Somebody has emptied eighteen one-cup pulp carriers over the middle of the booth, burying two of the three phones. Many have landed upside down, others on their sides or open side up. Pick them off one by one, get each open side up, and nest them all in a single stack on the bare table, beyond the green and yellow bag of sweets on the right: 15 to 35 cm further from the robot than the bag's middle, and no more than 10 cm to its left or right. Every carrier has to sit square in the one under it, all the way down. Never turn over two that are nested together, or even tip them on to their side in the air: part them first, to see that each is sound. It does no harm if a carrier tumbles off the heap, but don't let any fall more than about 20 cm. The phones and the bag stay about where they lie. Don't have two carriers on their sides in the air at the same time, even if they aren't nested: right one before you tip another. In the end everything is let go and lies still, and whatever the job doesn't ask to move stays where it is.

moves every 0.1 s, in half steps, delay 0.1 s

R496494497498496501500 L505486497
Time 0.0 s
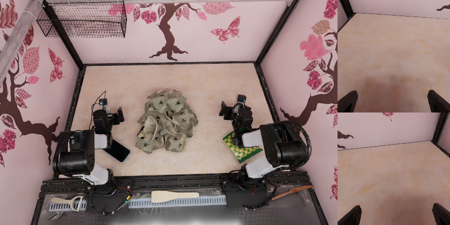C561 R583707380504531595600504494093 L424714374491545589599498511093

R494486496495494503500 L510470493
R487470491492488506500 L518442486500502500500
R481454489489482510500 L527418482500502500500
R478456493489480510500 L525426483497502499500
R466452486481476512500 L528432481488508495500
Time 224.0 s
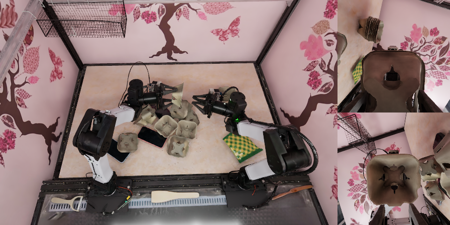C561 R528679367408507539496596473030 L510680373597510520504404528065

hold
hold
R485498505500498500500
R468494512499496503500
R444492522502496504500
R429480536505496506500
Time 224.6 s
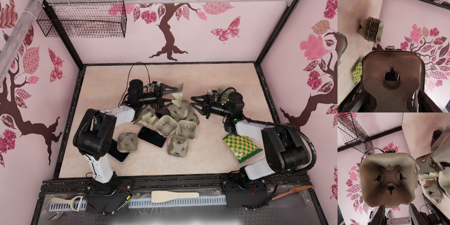C561 R525681366407509537497595470030 L510681373597510520504404528065

R440472537511500508500
R449470537513502507500
R455470534513504507500
R461470529512504505500
R472472523512504505500
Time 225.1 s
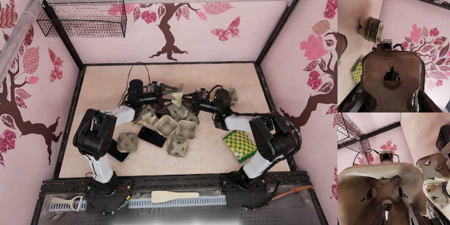C561 R513683371406509534498595469030 L510681373597510520504404528065

R489472517510504506514
R494474514509504504514
R495476512507502505508
R497480511506502504500 L500494500
R497480511506502504500 L500494500
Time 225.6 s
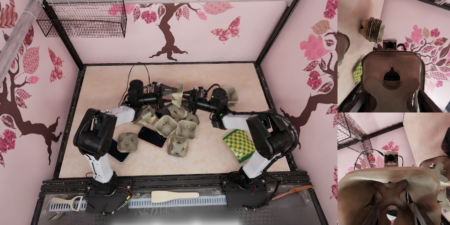C561 R511682372407507535497596471042 L510682373597510520504404529065

R496480509506502504500 L500494500
R496482509506500504500 L500494500
R498484505505500502500 L500494500
R499488503505500502523 L500494500
R500492500503500501523 L500494500
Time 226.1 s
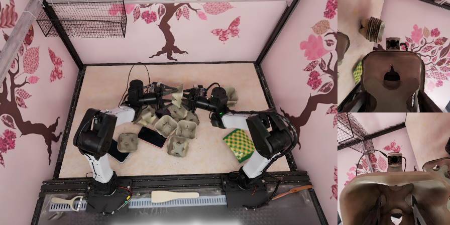C561 R510681373407506536496596472047 L510681373597510520504404529065

R502494499503500501513 L500494500
R502494499503500501512 L500496500
R502494499503500501512 L500496500
R502494499503500501512 L500496500500500500529
R502494499503500501512 L498496501500500500529
R509496500502500499512 L484494499500500500517
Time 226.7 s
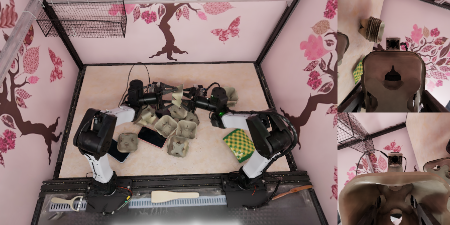C561 R510680373407505536495596473052 L510681373597510520504404529084

R517498498501500497512 L468494498
R528496497501498488512 L453490492504500507500
R536494495501496479512 L438486489508498512500
R537492493502492468512 L455486474515500524500
R531494491501488462512 L476494461516502532500
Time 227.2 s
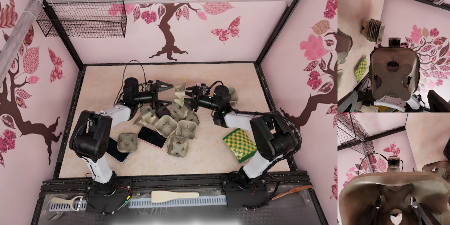C561 R514678375408509537499597475052 L504679373597512521506404526092

R532506488498486456512 L493508447517502543500
R539524484493484452512 L500512446518500549500
R548536480489484447512 L502516438521498554500
R553540477488484446512 L500520435522496556500
R562540473489482443512 L497528428523496558500
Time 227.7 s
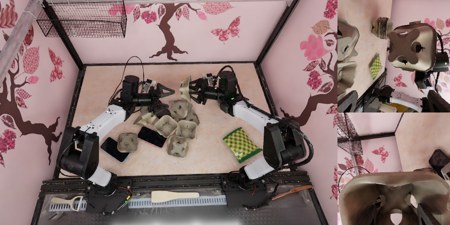C561 R520674378411529535524595482052 L504675363593531521529405513092

R570542471491482442512 L494532427523494558500
R579548471490484440512 L493536425524494560500
R585560472486484438512 L489540425524492560500
R588572471483486437512 L486548424524490560500
R593574471481486436512 L482554426524488560500
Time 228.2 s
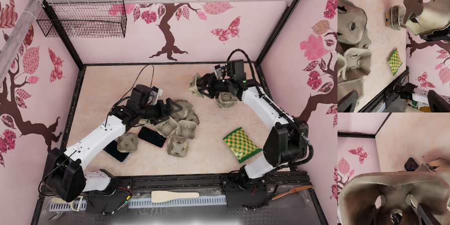C561 R533673380423554533554583490053 L508675345581553526556417496092

R569566465480488452512 L475552455517488547500
R571558468481488454512 L473556460517486547500
R577556470482488451512 L474558457519486551500
R563546474484490461512 L476550463516488541500
R572544474485490458512 L476548458517488543500
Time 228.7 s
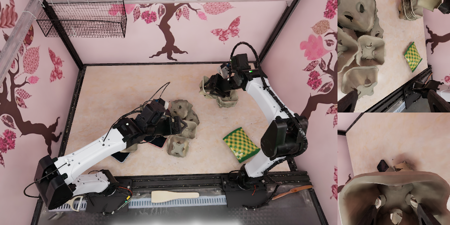C561 R546680381441575530577564493053 L510680330565568532575435485092

R579546471485488454512 L470550464522484547500
R592546478484488447512 L476556449525486554500
R599550479484490443512 L479560446528486555500
R597548475484490443512 L471562465531480556500
R589546472484490447512 L470554481531480552500
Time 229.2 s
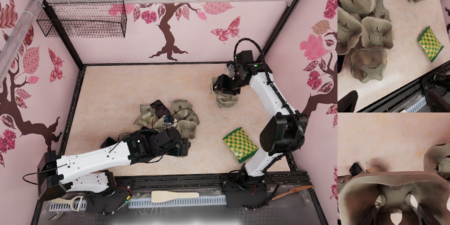C561 R561683383463588530592539498053 L512688315548578539588459475092

R573538472484490456512 L471536497528480542500
R563532474484492463512 L472526507527482536500
R553530473484494468512 L472522512524482530500
R547528474484496472512 L474524511522486529500
R540526473483496475512 L475522508521488528500
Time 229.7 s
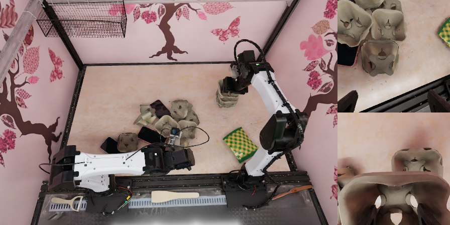C561 R572686384484594530599516503053 L511695310530581550595481475092

R535526471481498480512 L476518510519490524500
R527526470481498485512 L477512512517490520500
R527524470482498487512 L477514512514490520500
R526524471482500487512 L477516512515492521500
R527524470481500485512 L479520511516492523500
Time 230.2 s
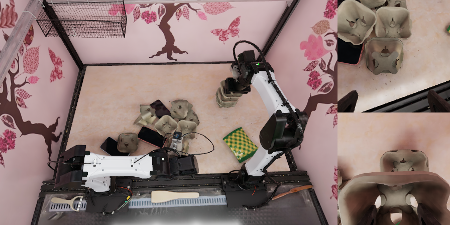C561 R576687384493595531600506505053 L511698309523581554596489475092

R523524470483500489512 L477518512515494521500
R517524471482500491512 L478510514514494515500
R511524469482500496512 L477504516514494513500
R510524470480502497512 L477502516513494512500
R509524469481502498512 L479502515511494512500
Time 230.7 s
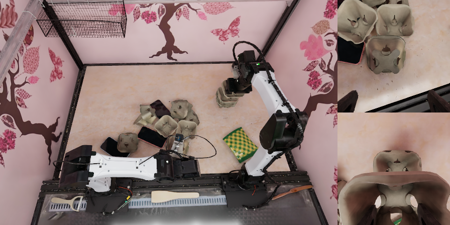C561 R579687384497595531600501506053 L511700308520581556597493475092

R509524469481502498512 L479504515511494512500
R506520472484502499512 L480504513510494511500
R505516475486502498512 L487504509506496508500
R503512483490500498512 L491502505505498504500
R501508488494500501512 L495502503
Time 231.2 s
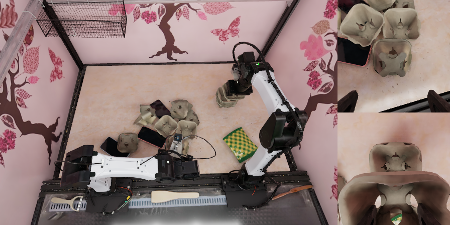C561 R580690381499597525600500506053 L509700310515579560597499478092

R500504496498500501512
R499502498498500501512
R497500499500500500512
R497502499500500500512
R498500501501500502512
